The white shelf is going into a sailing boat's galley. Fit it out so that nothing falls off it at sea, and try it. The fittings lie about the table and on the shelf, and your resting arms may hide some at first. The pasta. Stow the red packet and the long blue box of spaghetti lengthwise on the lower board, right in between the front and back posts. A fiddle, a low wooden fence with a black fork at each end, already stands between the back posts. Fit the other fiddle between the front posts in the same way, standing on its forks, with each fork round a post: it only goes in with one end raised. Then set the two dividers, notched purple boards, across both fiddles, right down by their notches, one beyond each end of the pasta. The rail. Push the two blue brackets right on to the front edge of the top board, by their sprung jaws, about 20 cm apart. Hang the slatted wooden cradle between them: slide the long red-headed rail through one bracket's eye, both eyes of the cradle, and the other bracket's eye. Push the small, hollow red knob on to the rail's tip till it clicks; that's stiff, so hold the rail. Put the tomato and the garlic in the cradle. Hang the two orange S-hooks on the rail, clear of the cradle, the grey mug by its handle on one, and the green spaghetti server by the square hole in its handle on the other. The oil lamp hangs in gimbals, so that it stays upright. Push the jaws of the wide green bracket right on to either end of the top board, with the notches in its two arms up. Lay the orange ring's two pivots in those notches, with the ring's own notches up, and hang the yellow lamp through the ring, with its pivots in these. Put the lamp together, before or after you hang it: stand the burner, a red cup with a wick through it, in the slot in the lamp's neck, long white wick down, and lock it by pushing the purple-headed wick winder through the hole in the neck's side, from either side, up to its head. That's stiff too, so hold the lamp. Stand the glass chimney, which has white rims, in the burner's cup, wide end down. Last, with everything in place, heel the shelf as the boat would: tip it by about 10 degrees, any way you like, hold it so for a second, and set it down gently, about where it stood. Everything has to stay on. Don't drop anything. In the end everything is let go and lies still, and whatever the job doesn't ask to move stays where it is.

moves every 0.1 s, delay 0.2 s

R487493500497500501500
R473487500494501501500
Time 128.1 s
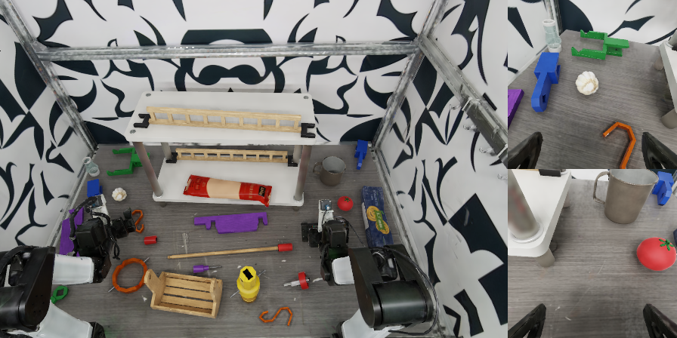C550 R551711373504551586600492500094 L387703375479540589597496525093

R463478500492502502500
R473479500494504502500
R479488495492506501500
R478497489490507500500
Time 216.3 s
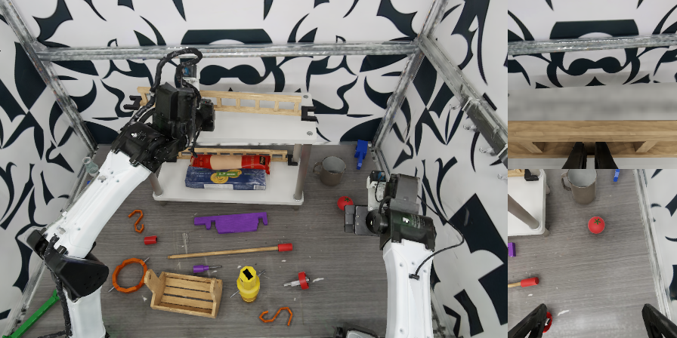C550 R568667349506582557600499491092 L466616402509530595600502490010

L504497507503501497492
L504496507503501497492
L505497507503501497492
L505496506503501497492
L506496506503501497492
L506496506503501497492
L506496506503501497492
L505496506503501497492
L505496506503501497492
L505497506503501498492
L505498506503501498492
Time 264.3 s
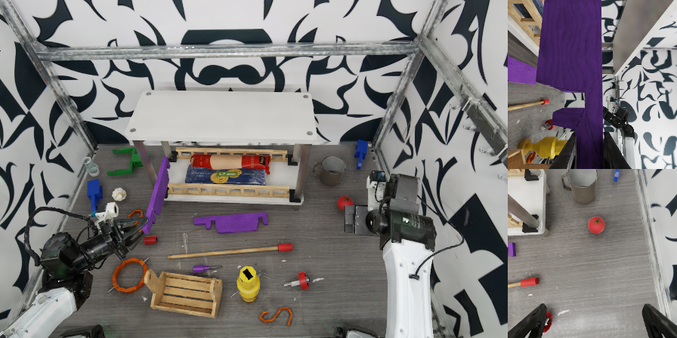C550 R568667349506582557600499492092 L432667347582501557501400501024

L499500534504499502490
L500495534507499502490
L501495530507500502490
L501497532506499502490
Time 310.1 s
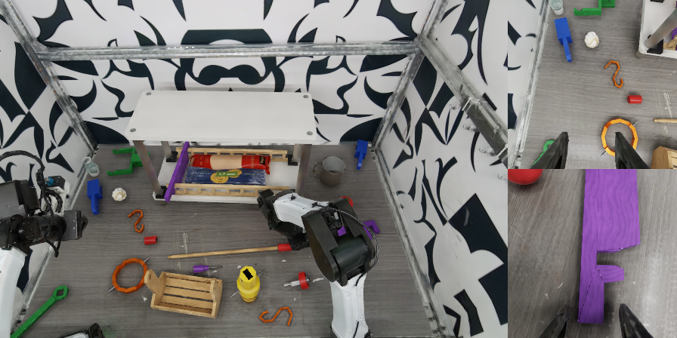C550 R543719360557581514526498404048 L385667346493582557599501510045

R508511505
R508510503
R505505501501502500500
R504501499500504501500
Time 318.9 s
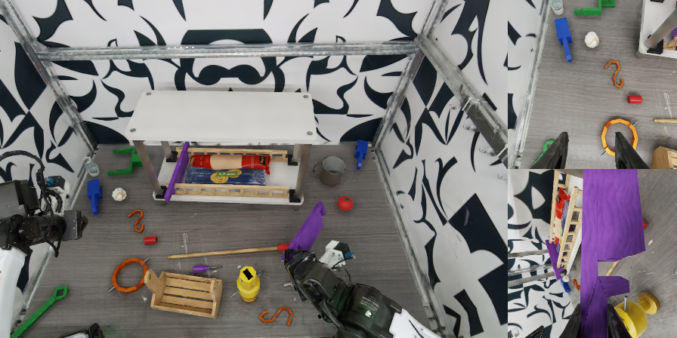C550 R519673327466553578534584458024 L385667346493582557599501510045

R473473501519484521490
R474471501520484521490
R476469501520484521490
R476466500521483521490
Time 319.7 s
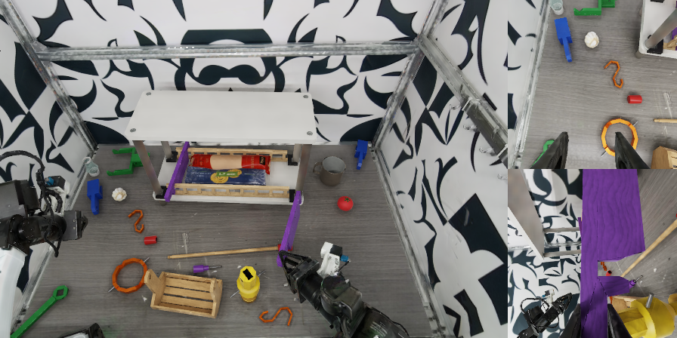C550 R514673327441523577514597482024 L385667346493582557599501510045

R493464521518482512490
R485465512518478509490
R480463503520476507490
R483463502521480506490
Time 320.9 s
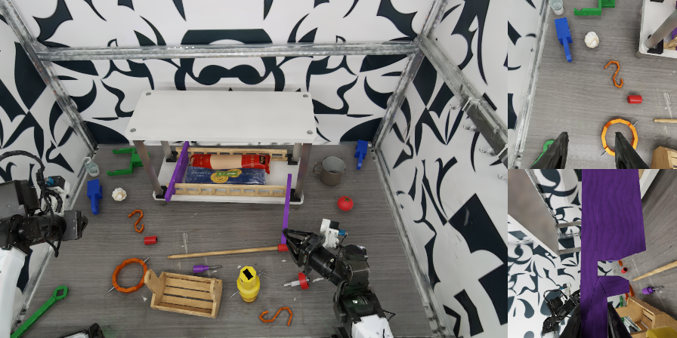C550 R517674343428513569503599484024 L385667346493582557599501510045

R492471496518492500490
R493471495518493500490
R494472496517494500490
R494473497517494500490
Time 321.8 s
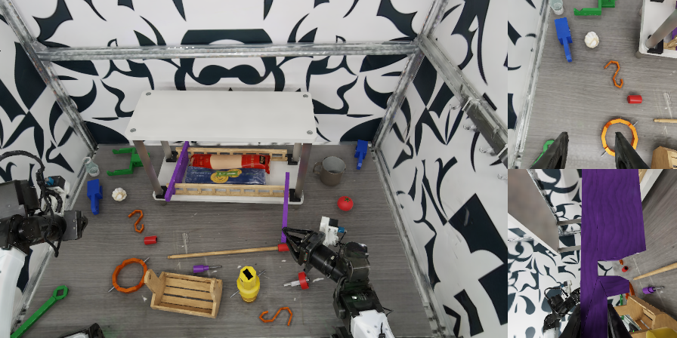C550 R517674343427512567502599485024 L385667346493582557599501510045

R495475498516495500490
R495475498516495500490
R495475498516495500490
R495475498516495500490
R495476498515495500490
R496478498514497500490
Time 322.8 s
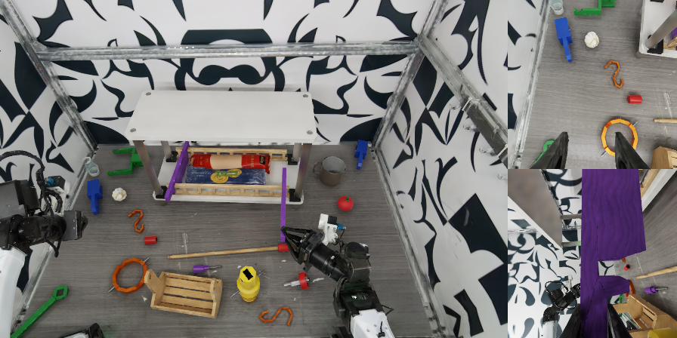C550 R516671342424508565503600491024 L385667346493582557599501510045

R499484500509499501490
R499484500509499501490
R499485501508500501490
R499485501508500501490
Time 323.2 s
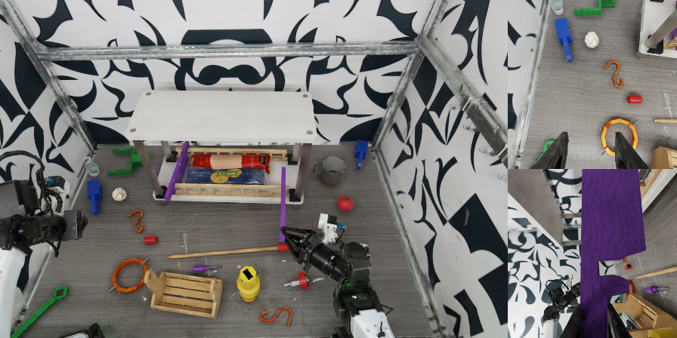C550 R516671342424508564503600492024 L385667346493582557599501510045

R500487501507500501490
R500487501507500501490
R500488501507500501490
R500488501506500501490
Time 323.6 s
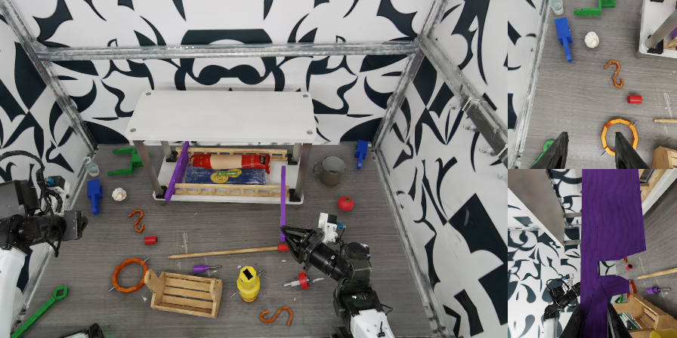C550 R515670342424507564503600493024 L385667346493582557599501510045

R500489501506500501490
R500490500506500501490
R499489500506500501490
R499490500506500501490
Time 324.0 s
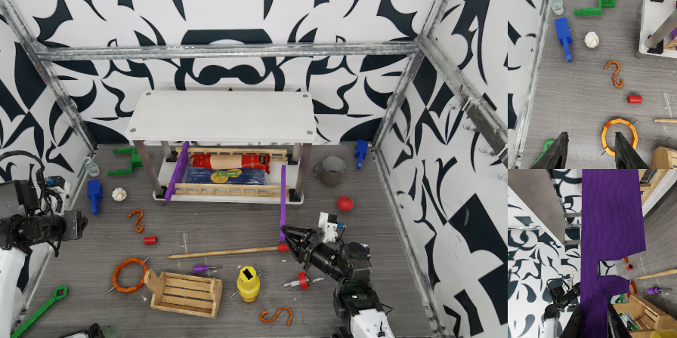C550 R516670342424506564503600494024 L385667346493582557599501510045

R500490500505500500490
R500490500505500500490
R500490500505500501490
R499490500505500501490
R500490500505500501490
R500490501505500501490
R500490500505500501490
R499480501509500501490
R499470502512500502490
R500468516513500501490
R500468530513499501490
R501472540512499501490
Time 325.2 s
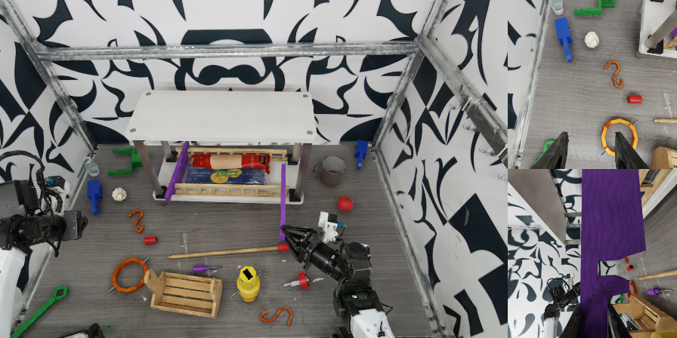C550 R515667343423504564503600497024 L385667346493582557599501510045

R501478541510499501490
R500476537512498501490
R499470536515498501490
R499472537514498500490
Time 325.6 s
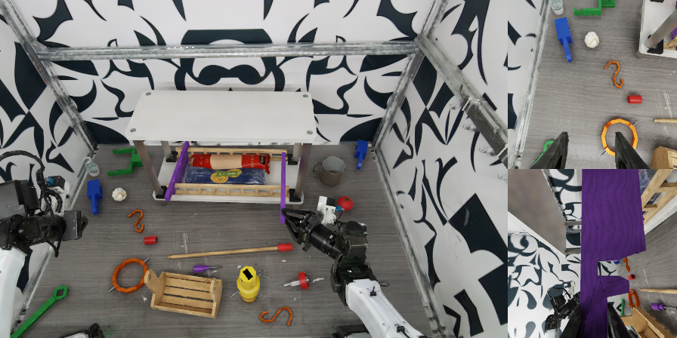C550 R516668357423506564503600494024 L385667346493582557599501510045

R500476536512498500490
R500481535511498500490
R500486533510498500490
R500492528509499500490
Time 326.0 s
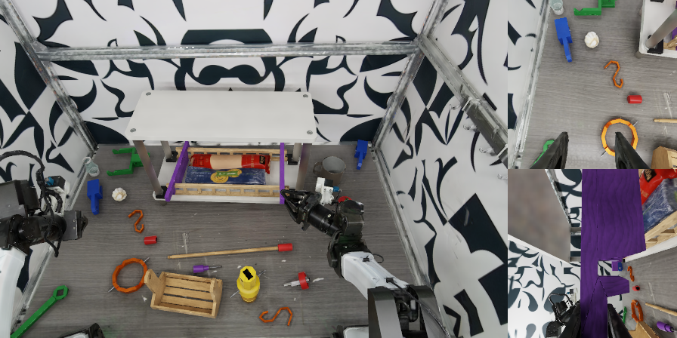C550 R516665370422503563503600499024 L385667346493582557599501510045

R500495524508499500490
R500497521508499500490
R500498520509499500490
R500499519509500500490
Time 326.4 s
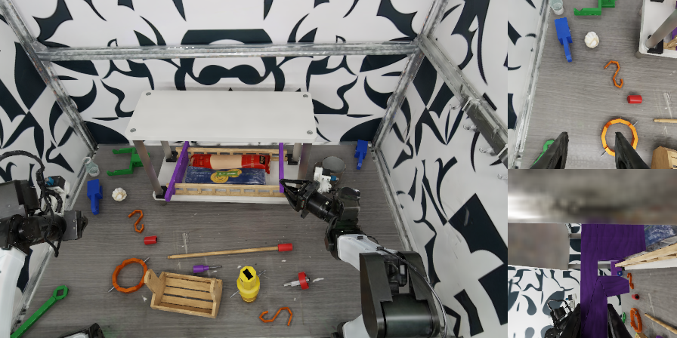C550 R517668378422503562503600499024 L385667346493582557599501510045

R500498517509500500490
R500494513508500500490
R500494507507500500490
R500495502505500500490
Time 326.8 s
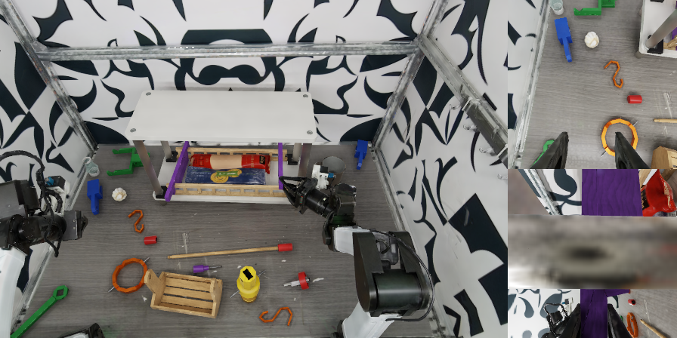C550 R517672384422503562503600499024 L385667346493582557599501510045

R500497499504500500490
R500501498502500500490
R500504498501500500490
R500506497500500500490
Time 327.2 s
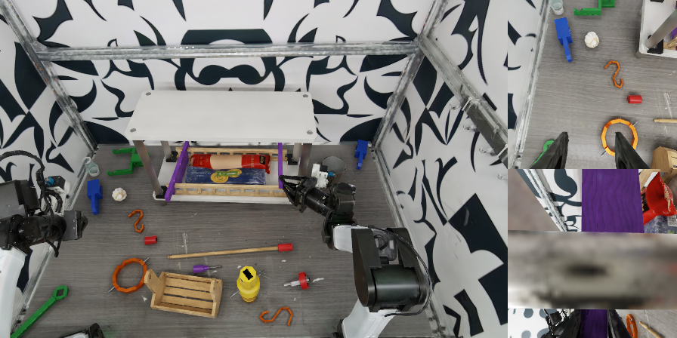C550 R517672384422502562503600500024 L385667346493582557599501510045

R500507496
R500507496
R500505497
R500503498
R500502498
R500502498
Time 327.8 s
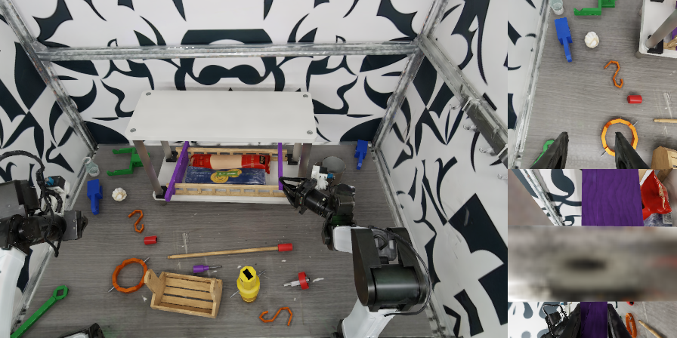C550 R517673383422503562503600499024 L385667346493582557599501510045

hold
hold
R500498500
hold
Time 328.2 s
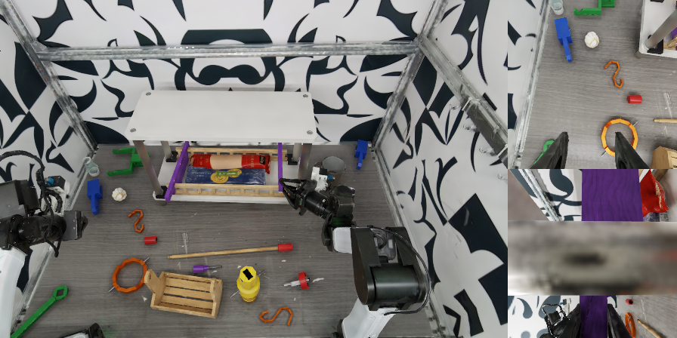C550 R517674383422503562503600499024 L385667346493582557599501510045

hold
hold
hold
hold
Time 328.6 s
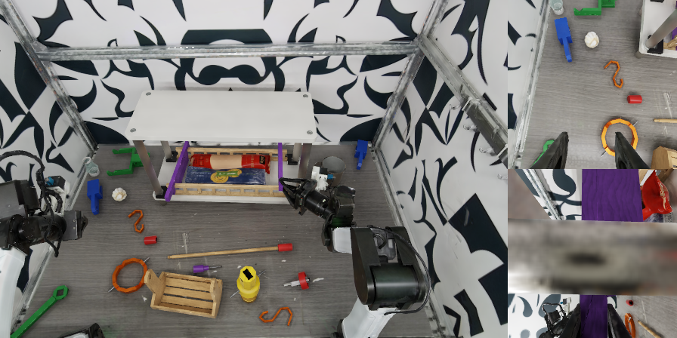C550 R517674383422502562503600501024 L385667346493582557599501510045

R500498500
R500495500502500500490
R501501500
R501506500
R502512500
R502516500502500500490
R502515500
R502513500503500500490
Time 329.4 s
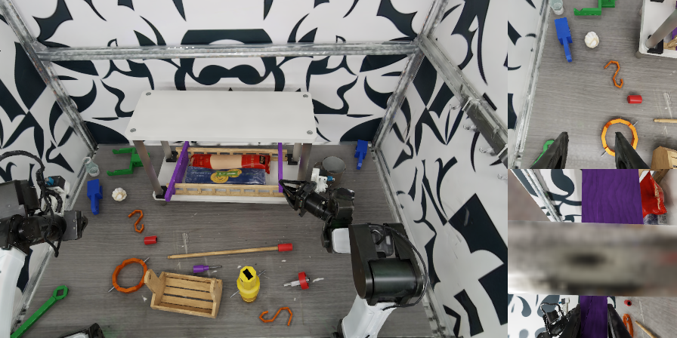C550 R517678383422502562503600500024 L385667346493582557599501510045

R501511499504500500490
R502510499504500500490
R501510499503500500490
R501510500503500500490
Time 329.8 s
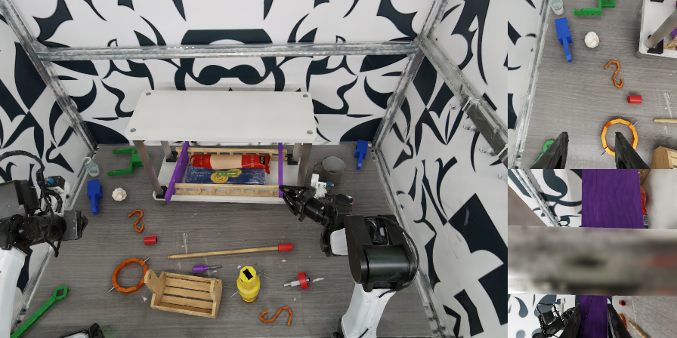C550 R517684383422502562503600501024 L385667346493582557599501510045

R501509500503500500490
R501509500
R501505500
R500504500
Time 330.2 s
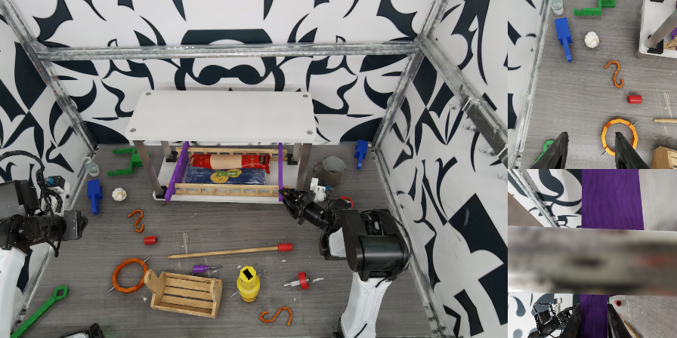C550 R518689383422502562503600501024 L385667346493582557599501510045

R500504500
R500506500
R500505500
R500505499499500500490
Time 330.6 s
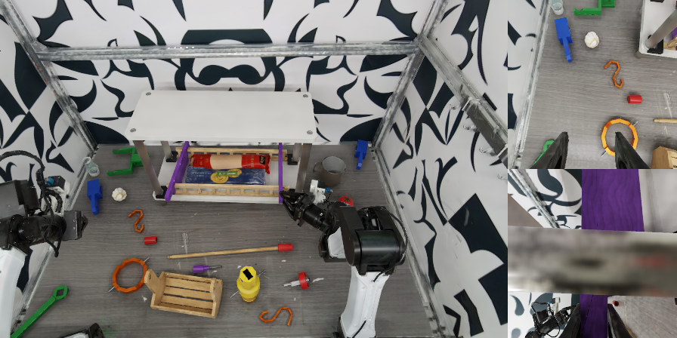C550 R518691383422501562503600502024 L385667346493582557599501510045

R500506499497500500490
R500506500497500500490
R500506500497500500490
R500506500497500500490
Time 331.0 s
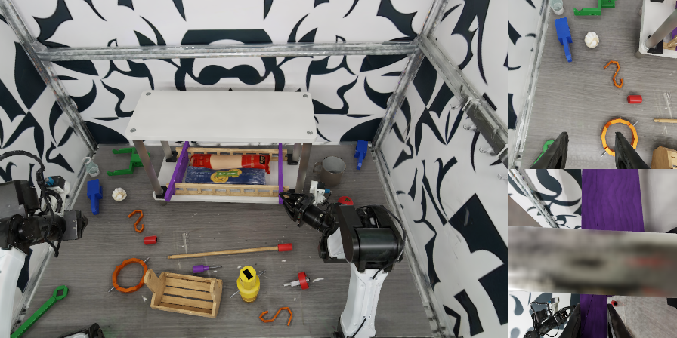C550 R518691383422500562503600503024 L385667346493582557599501510045

R500506500497500500490
R500506500497500500490
R500506500497500500490
R500506500497500500490
R500506500497500500490
R500505500497500500490
R500505500497500500490
R500505500497500500490
R500505500497500500490
R500505500497500500490
R500505500497500500490
R500505500497500500522
R500505500497500500522
R500505500497500500519
R500497500
R500495500
R500496500
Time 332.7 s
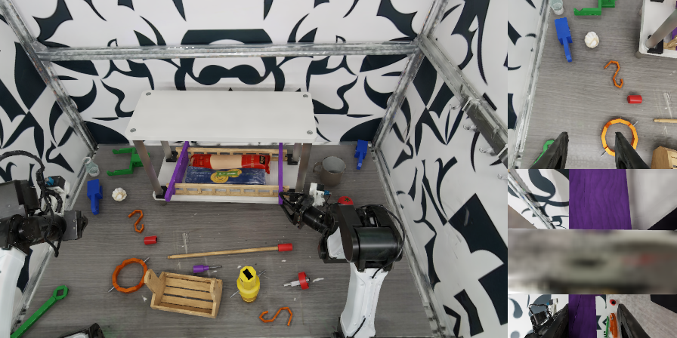C550 R518694383422503562503600499045 L385667346493582557599501510045

R500496500
R500496500
R500496500
R500495500
R500496500
R500496500
R500496500
R500496500
R500496500
R500496500
R500496500
R500496500
R500496500
R501495499501500500513 L496511510505499500500
R502494499501500500513 L491521519509498500500
R503493498501500500507 L487530527513497501500
R502491499 L489517525513497501500
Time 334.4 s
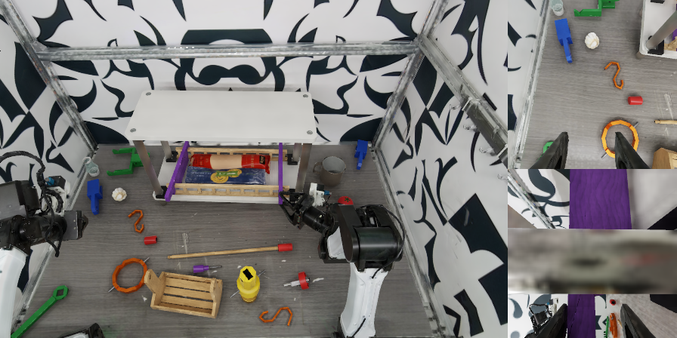C550 R518694382422504562503600498057 L385671348492581558599502511045

R506490495 L485508532516496502500
R510490491 L481505538519495503500
R515491488 L477514541519493503500
R511491490503498500500 L482510531515495502500
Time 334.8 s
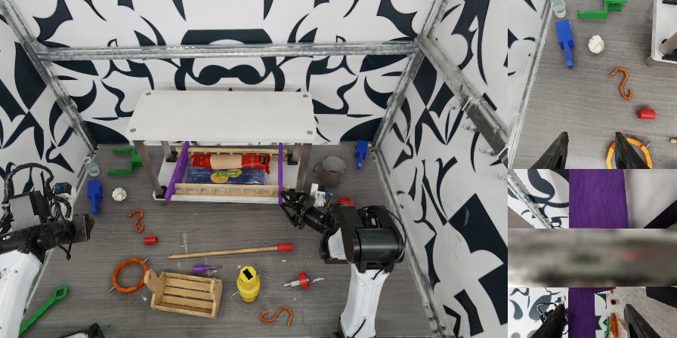C550 R520694381422504563503600497058 L382679354489575565599502514045

R510489487504498500500 L479504533517494504500
R510488483504497500500 L476501537520493506500
R514487479505498499500 L473509540521492506500
R510486485506498499500 L478506530516493505500
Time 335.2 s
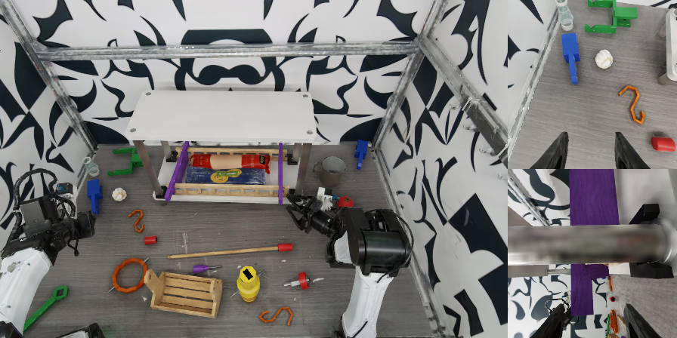C550 R524694378423505563503600495058 L377686363485567573598502519045

R508483480506497498500 L477502530518493506500
R508481474506497497500 L475499533521493507500
R511479468505497497500 L473509535522492507500
R508485476503498497500 L479506526518494505500
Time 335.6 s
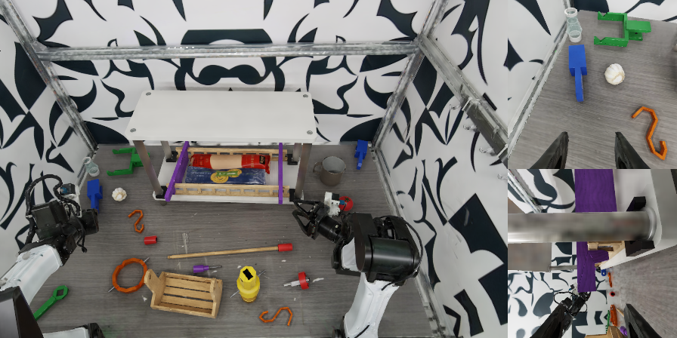C550 R529691372423505564504600497058 L372694371479558579597503524045

R507491484501497493500 L480501526520495506500
R507496488498497489500 L480498529523495507500
R511496489497498485500 L479509531523495507500
R513497490497498482500 L481518527522496506500
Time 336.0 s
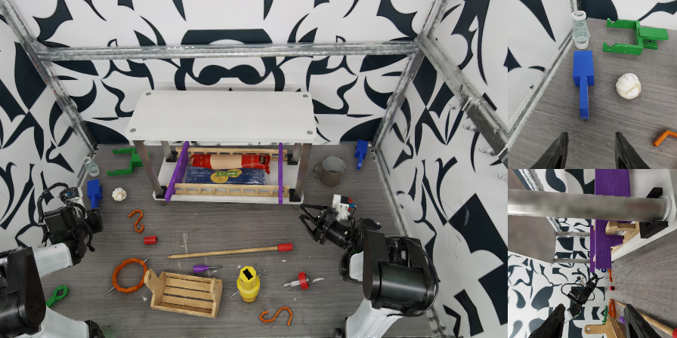C550 R532686365423507564510600501058 L368703378474549583596503528045

R514501491495498480500 L482512526524496506500
R510508490492498484500 L485496521523497506500
R511509487491498482500 L488479517521498506500
R514507486491500480500 L490470513517498505500
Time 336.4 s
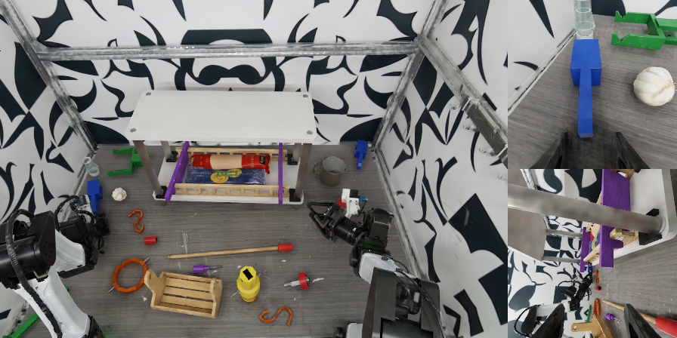C550 R537680364426520565529596504058 L365719384472541587595501531045

R519501486493500476500 L491474509512498504500
R520497485495500474500 L493482506508498503500
R519499483494500473500 L493488504506498502500
R519501482493500473500 L494490503505498502500
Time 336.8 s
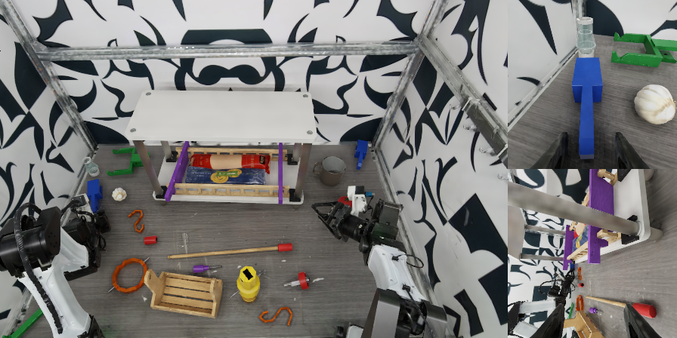C550 R543679362433537564549587500058 L364714386470531590595501531045

R520499482493500473500 L494490503505498502500
R522497483494500472500 L494491502504499501500
R522495483494500472500 L495492502504499501500
R522494483495501472500 L495492502504499501500
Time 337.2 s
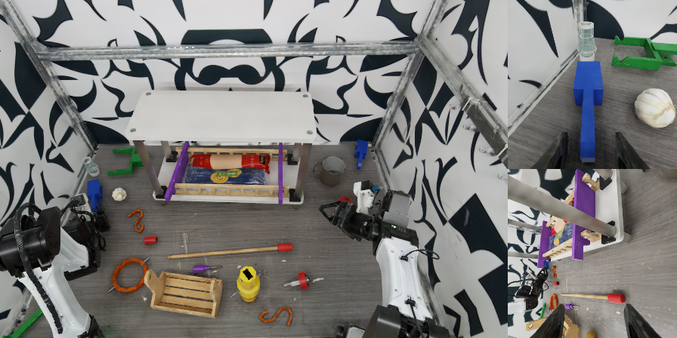C550 R549677359446556563570571497058 L364714386470530590595501531045

R523492484495501472500 L495492503504499501500
R523491485496501472500 L495492503504499501500
R524490486496501472500 L495492503504499501500
R523490486496501472500 L495492503504499501500
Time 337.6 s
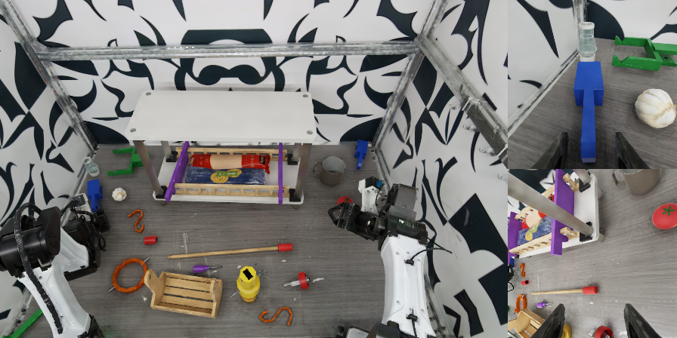C550 R556674355464570562587549495058 L363714386470530590595501532045

R516492489497500480500 L495492503504499501500
R515492490497500482500 L496493502503499501500
R515491491497501483500 L497496501
R514489492498501483500
